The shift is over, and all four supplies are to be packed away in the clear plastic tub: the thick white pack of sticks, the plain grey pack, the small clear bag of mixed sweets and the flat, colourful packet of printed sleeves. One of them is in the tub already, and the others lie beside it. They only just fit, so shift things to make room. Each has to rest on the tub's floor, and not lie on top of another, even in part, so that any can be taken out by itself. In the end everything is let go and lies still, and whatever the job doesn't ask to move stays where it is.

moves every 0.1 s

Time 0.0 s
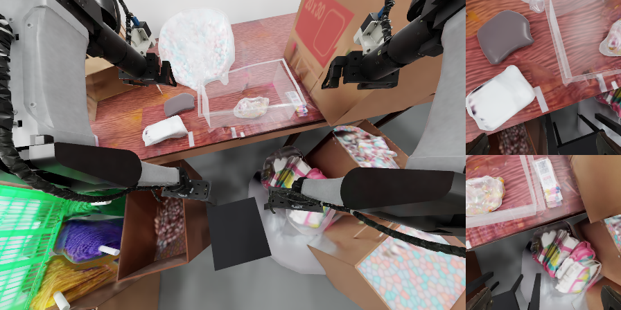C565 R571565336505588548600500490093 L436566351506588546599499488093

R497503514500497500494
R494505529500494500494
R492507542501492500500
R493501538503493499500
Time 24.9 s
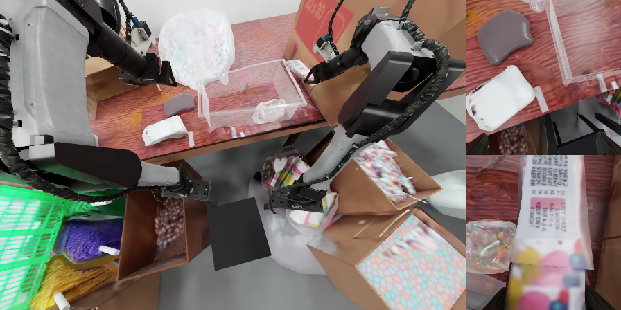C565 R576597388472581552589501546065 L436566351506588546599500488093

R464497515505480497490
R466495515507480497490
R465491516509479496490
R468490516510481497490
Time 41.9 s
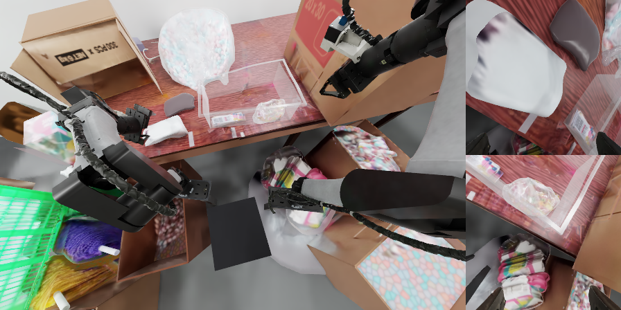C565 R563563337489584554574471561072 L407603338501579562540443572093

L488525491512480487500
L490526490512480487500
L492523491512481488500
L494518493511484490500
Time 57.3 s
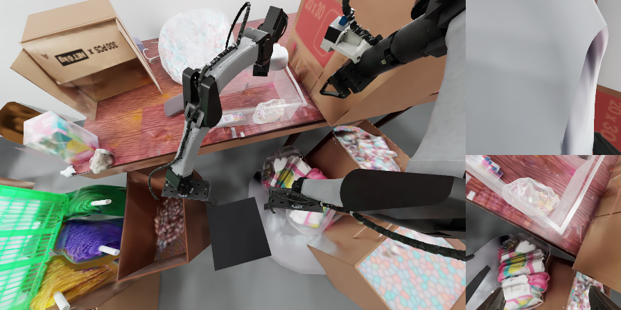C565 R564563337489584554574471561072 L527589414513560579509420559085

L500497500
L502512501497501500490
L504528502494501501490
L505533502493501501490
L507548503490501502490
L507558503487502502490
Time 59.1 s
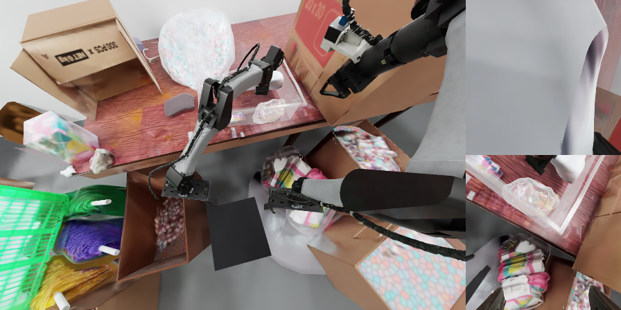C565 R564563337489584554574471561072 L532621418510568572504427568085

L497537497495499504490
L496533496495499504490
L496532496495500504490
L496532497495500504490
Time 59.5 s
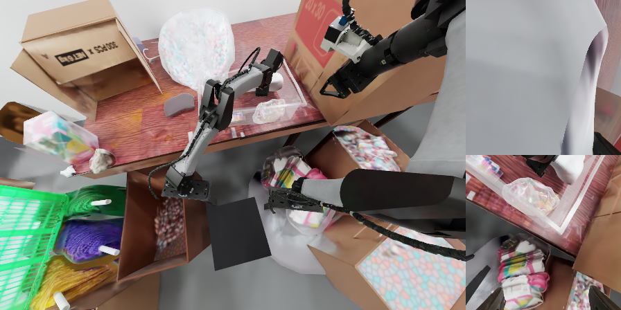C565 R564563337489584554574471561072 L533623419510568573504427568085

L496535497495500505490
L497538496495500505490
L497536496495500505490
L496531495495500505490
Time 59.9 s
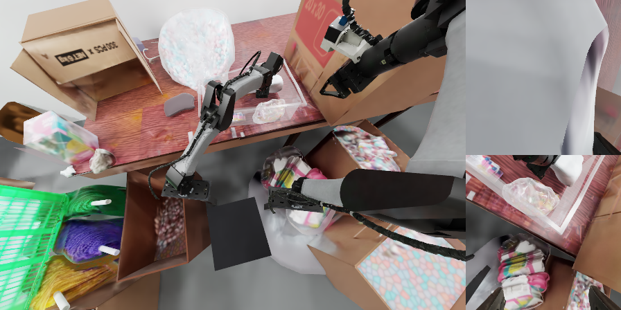C565 R564563337489584554574471561072 L533626419510568572504427568085

L495527495495500505490
L495524495496500504490
L495523496496500504490
L495523495496500504490
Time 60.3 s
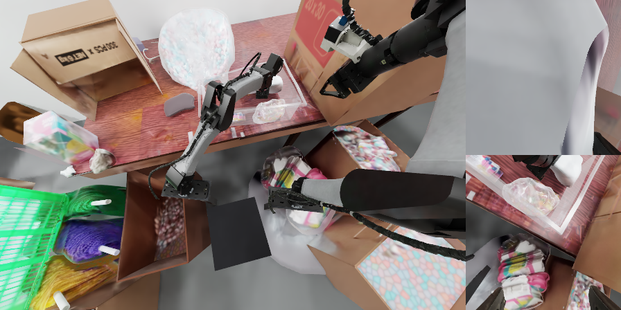C565 R564563337489584554574471561072 L533628419509568572504427568085

L495522495495500504490
L495520495496500504490
L496515496496500504490
L497507496497500503490
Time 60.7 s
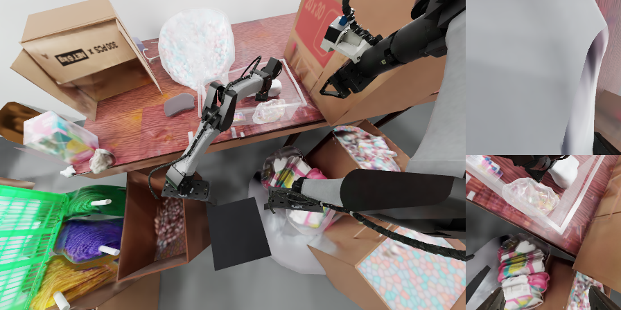C565 R564563337489584554574471561072 L533632419508570571505429570085

L497504497498501502490
L497504497498501502490
L497503497498501502514
L498503497498501502508
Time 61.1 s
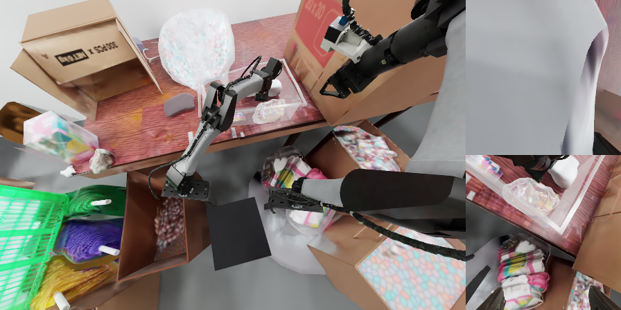C565 R564563337489584554574471561072 L533632419508570571505428570088

L498502497498501502508
L499503496
L498498493
L497494489
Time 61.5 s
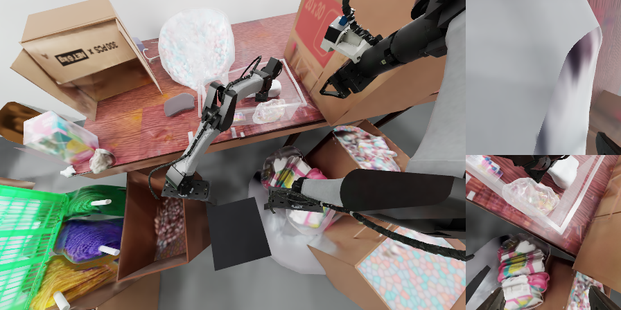C565 R564563337489584554574471561072 L533631419507569572506428569092

L497486481497501502500
L495478475497502502500
L495472469497502502500
L496470466497503502500
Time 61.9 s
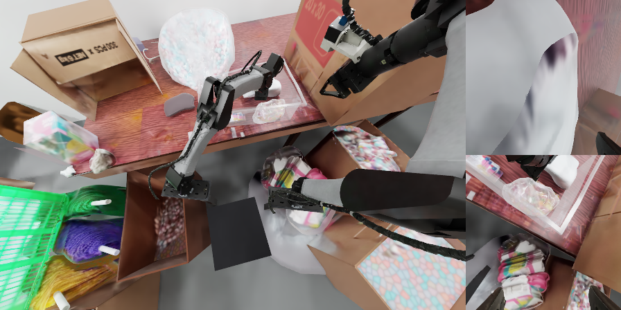C565 R564563337489584554574471561072 L531623414506568573507427568093

L497464470500504500500
L497461474502506499500
L495465480504506498500
L495469485506506498500
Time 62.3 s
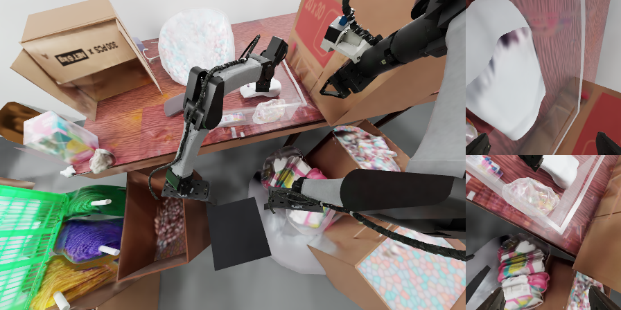C565 R564563337489584554574471561072 L530603410511559580504420559093

L494475490508505495500
L493479494511504493500
L483484498509502493500
L476486501508501494500
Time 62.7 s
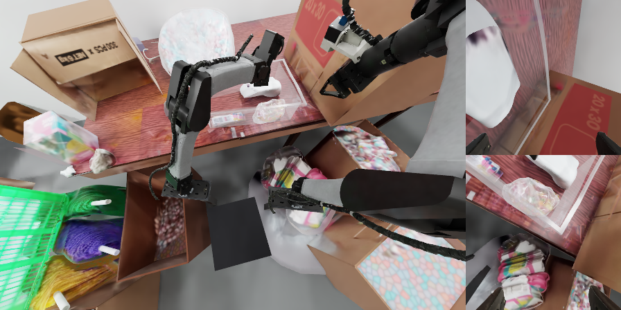C565 R564563337489584554574471561072 L527592408516546587498412547093

L465493505503500497500
L458500507499499500500
L459508506495499502500
L461517502492501504500
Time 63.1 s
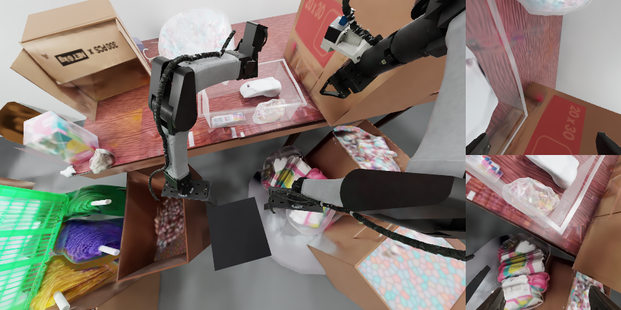C565 R564563337489584554574471561072 L512584413510538592492408539093

L463523498490502505500
L462525496488502505500
L474525494489504504500
L474526492488504504500
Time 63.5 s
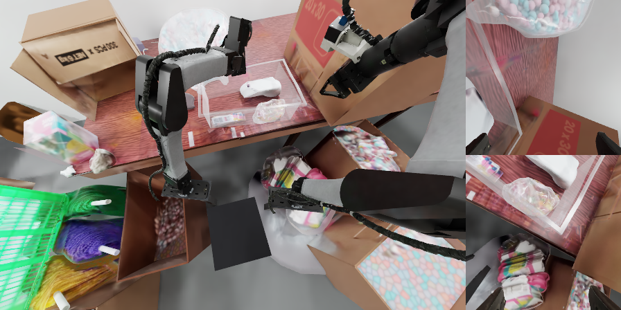C565 R564563337489584554574471561072 L499581416504539592491408539093

L471530490486504504500
L464531490485503504500
L472531490486503504500
L473531487485503504500
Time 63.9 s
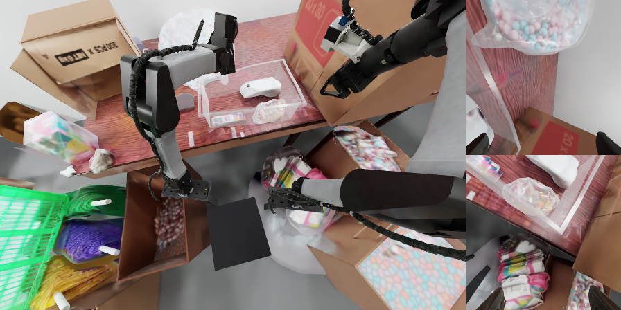C565 R564563337489584554574471561072 L487580417499541591491409540093

L473532484485503503500
L466534483484503503500
L472533485485503503500
L471532484485503502500
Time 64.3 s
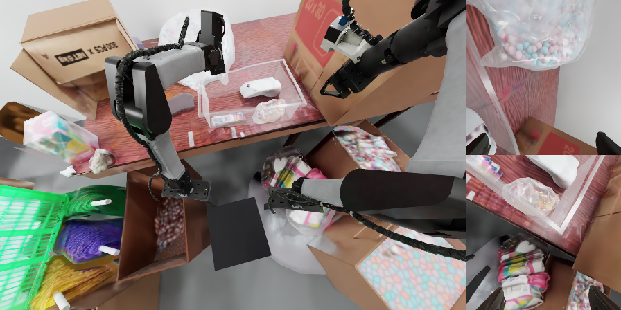C565 R564563337489584554574471561072 L475580416494543590490410543093

L473534481484503502500
L467535478483503502500
L475533481485503501500
L475533480485503501500
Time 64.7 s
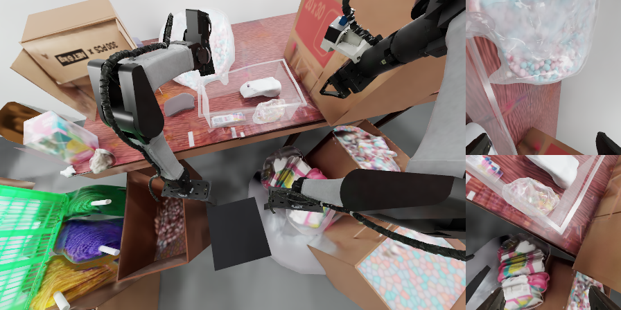C565 R564563337489584554574471561072 L463580414489546588490411545093

L475535478484503500500
L469537475483502500500
L475535478484503500500
L477534476484503499500
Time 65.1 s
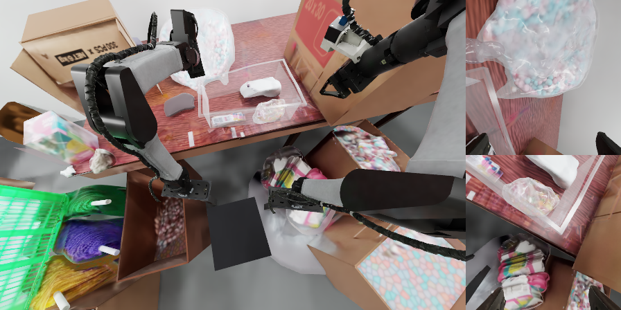C565 R564563337489584554574471561072 L452580410485549586488413548093

L478535473484503499500
L472537470483502498500
L479536474484503498500
L480536473484503498500
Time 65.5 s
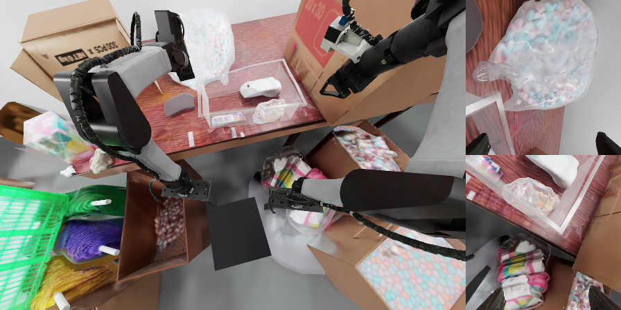C565 R564563337489584554574471561072 L440580406480552583487414550093

L481540470484503497500
L476542466483502497500
L473547467483501496500
L476551469484501495500
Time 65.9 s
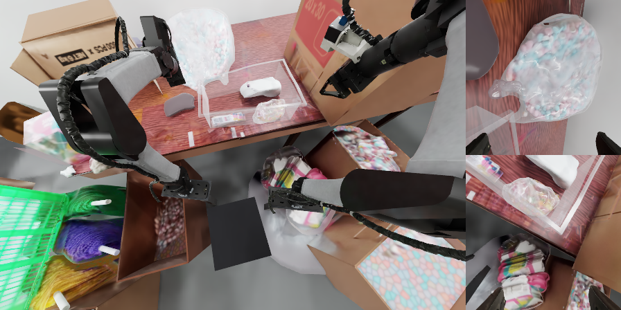C565 R564563337489584554574471561072 L429583399475556579484417553093

L487552474485503495500
L493558479486504495500
L497560483489504494500
L499556486490504494500
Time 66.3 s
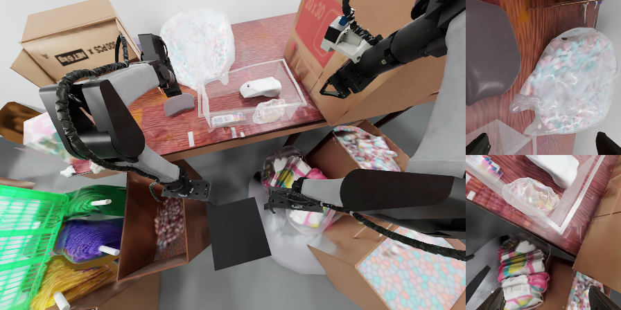C565 R564563337489584554574471561072 L422594394473561574482421559093

L502559488492504494500
L505560491493505495500
L507567491493505495500
L507559492492505494500
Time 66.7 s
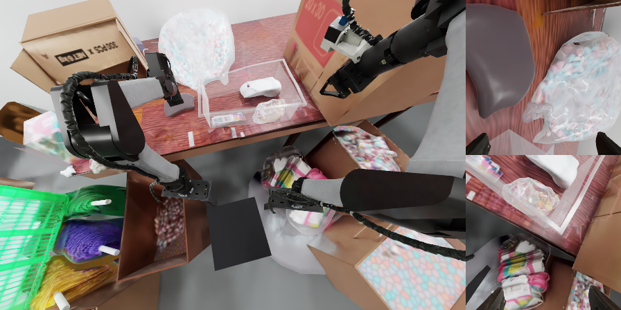C565 R564563337489584554574471561072 L421605393472561574482421559093

L508554491492505494500
L508549490493505494500
L509550487492505494500
L509552486491505494500
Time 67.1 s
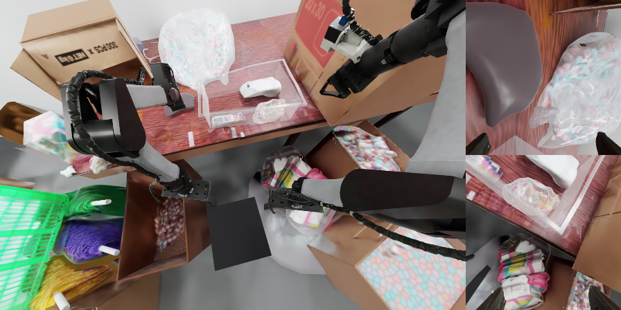C565 R564563337489584554574471561072 L420611392472560575482420557093

L509548486491505494500
L509544486491505495500
L509543486491505495500
L509543486490505494500
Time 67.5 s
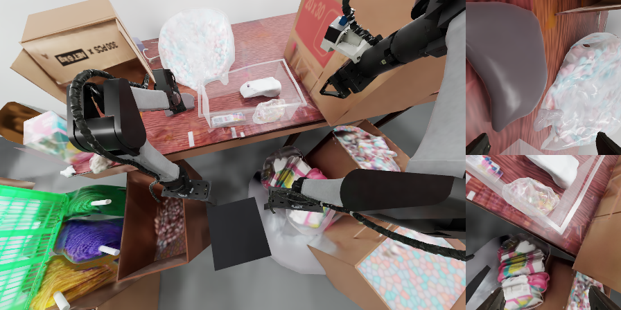C565 R564563337489584554574471561072 L420614392472559576482419556093

L509544485490505494500
L509544485489505494500
L510542485489505494500
L511539485489505494500
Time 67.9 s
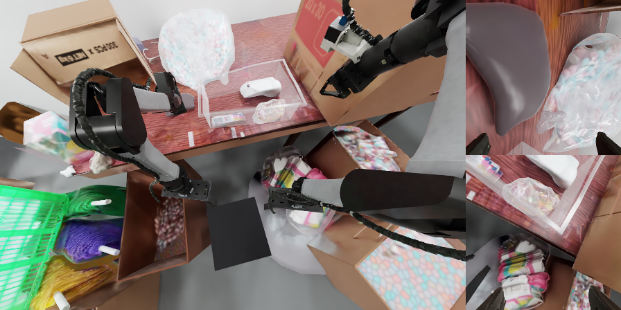C565 R564563337489584554574471561072 L419617392472559576482419556093

L511538485489505494500
L511537485489505494500
L511537485489505494500
L511537484489505494500
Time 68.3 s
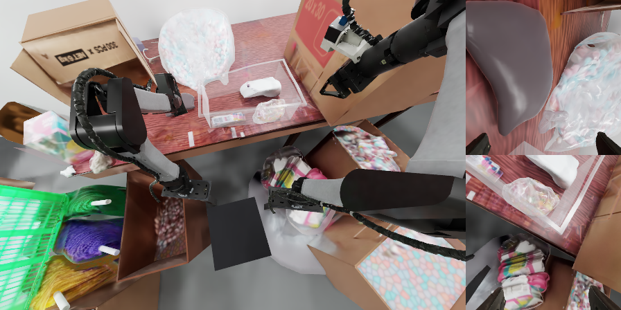C565 R564563337489584554574471561072 L420619391473560575482420558093

L509533486490504495500
L507521491493503496500
L504510495496502497500
L502504497
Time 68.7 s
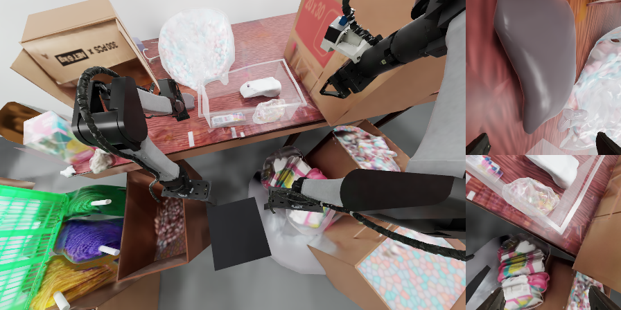C565 R564563337489584554574471561072 L422625388478566572481425563093

L500502498
hold
hold
hold
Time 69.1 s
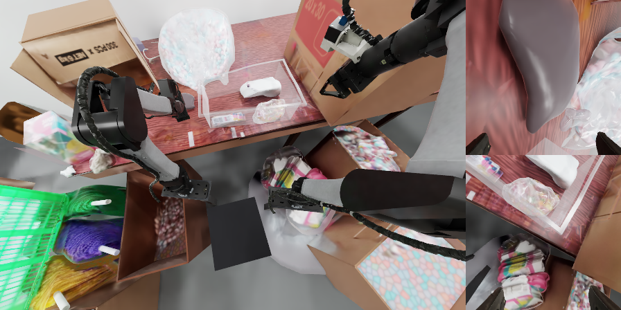C565 R564563337489584554574471561072 L422626388479567571481426564093

hold
L498508505500499500477
L497518510500499500477
L496523514501499500488
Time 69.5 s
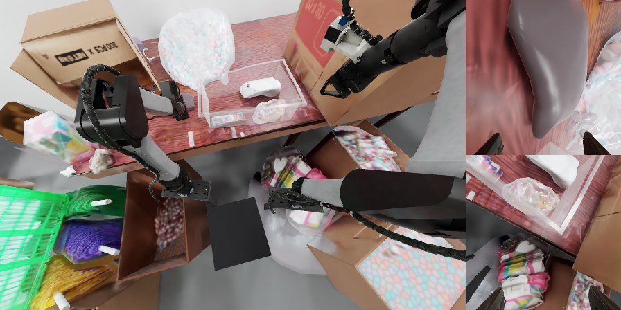C565 R564563337489584554574471561072 L422631388479570569480428567070

L495518518
L495506521505499501500
L495498523507500501500
L494498523505500501500
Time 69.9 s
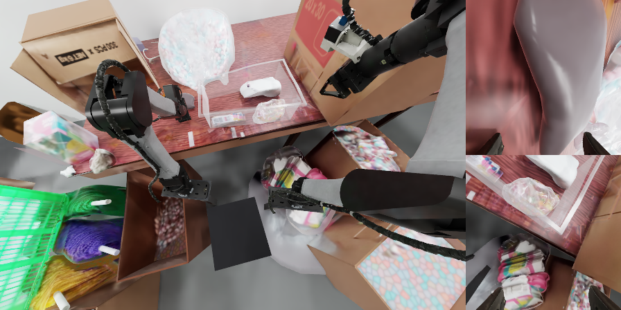C565 R564563337489584554574471561072 L421636392479569569480428566070

L494501522504500500500
L494502523
L495502521
L496502518
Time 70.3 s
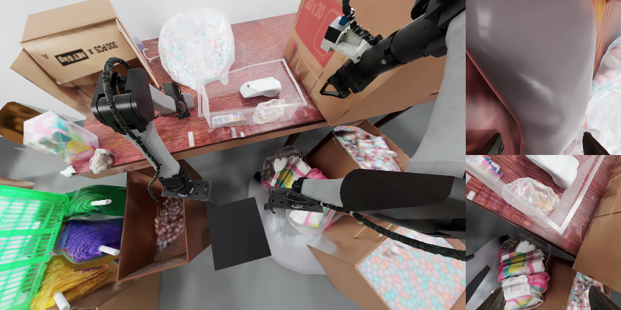C565 R564563337489584554574471561072 L419636398478567571479425563070

L497503512
L498503510
L498503510
L498504511
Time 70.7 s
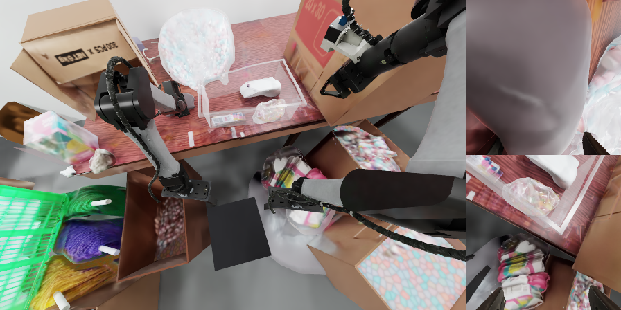C565 R564563337489584554574471561072 L418636401478566572479425563070

L498504511
L498504510
L498504508
L499504505
